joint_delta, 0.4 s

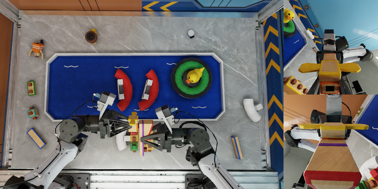R joints 27 88 25 58 -63 62, 219 -24 183, -1 100 -2, 42 -2 -91, 31. L joints -23 97 32 71 67 -72, 265 31 202, 1 -100 5, -42 4 91, 31. Camera 301 -10 860, 10 -1 -100, 1 -100 1

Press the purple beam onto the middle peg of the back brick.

R516502504496473491469 L471460494429458546469
